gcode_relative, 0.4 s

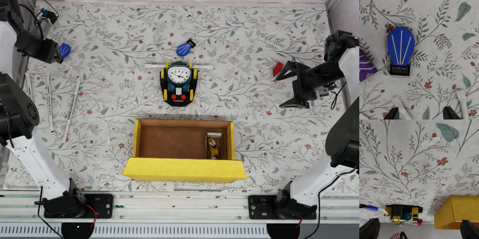R 340 -309 101, 0 52 -86, -100 0 0, 91. L 470 423 87, 24 -12 -96, -34 -94 3, 43. Camera -6 11 867, 31 -1 -95, 1 -100 1

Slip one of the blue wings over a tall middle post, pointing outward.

T1 G91 G1 X0.0 Y0.0 Z0.0 A0.0 B0.0 C0.0 S91.0
T2 G91 G1 X1.4 Y14.7 Z-14.1 A0.2 B-0.8 C-0.7 S43.1
